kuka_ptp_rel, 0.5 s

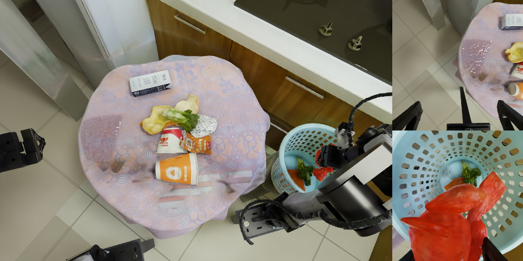R joints -68 91 45 -42 -5 -39, 104 -474 7, 9 0 -100, -50 -87 -5, 61. L joints 13 78 97 -84 6 12, 276 294 300, 45 -1 -89, -1 -100 0, 93. Camera 41 -23 806, 33 -9 -94, -26 -97 0

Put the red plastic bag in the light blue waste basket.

R: PTP_REL {A1 -0.06, A2 29.48, A3 -5.40, A4 33.61, A5 -0.07, A6 -0.17}
R: GRIP(50.2)
